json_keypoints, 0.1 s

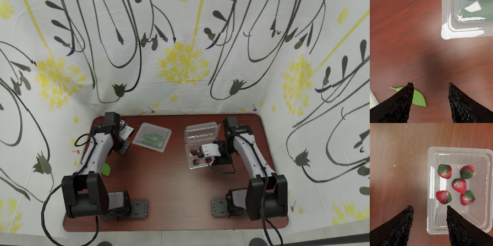R 185 -154 114, -1 40 -92, 99 15 6, 45. L 256 269 106, 23 9 -97, -39 -91 -17, 46. Camera -176 -32 969, 55 0 -84, -2 -100 -1
{"right": {"points": [186.0, -201.9, 223.8, 152.9, -158.9, 112.0, 216.9, -149.2, 115.6]}, "left": {"points": [227.9, 259.0, 221.9, 243.1, 239.4, 99.9, 268.7, 299.0, 111.3]}}

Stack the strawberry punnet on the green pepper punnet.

{"right": {"points": [186.0, -201.9, 223.8, 152.6, -159.0, 111.9, 217.3, -149.1, 115.6]}, "left": {"points": [221.3, 265.7, 217.9, 231.0, 240.9, 95.3, 253.2, 310.4, 105.0]}}
